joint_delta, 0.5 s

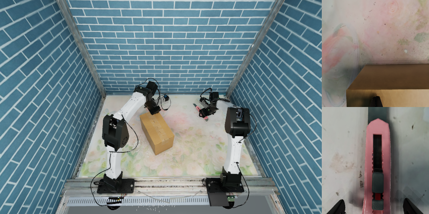R joints -3 131 97 -38 -11 -26, 508 -300 18, 32 17 -93, 42 -91 -2, 67. L joints -24 118 113 -67 13 37, 409 76 179, 18 -34 -92, -89 -45 -1, 0. Camera -131 62 880, 64 -1 -77, -1 -100 1

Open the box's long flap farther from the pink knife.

R565135093711476590485 L504504475493483504500
